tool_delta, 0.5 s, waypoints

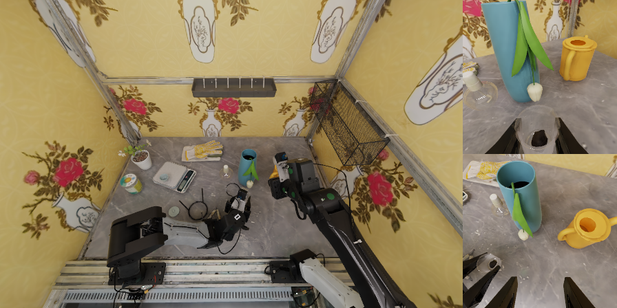R 168 558 329, -20 72 66, 96 0 28, 46. L 52 677 320, 41 26 87, 90 4 -44, 34. Camera 800, -1 77 64, 100 1 0

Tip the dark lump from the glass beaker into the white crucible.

R500500500500500500499 L546367434531461440466
